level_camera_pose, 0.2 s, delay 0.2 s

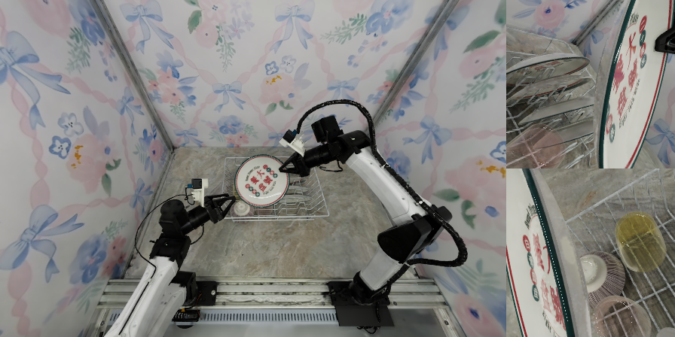R 107 492 391, -79 61 7, 34 36 87, 5. L -84 548 305, 78 8 62, 51 -67 -55, 56. Camera 796, 0 78 62, 100 0 0
R527623348421561507534536587005 L479637326578508562551433445056

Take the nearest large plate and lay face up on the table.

R527624348421561506535535587000 L486636334577507564552435445056
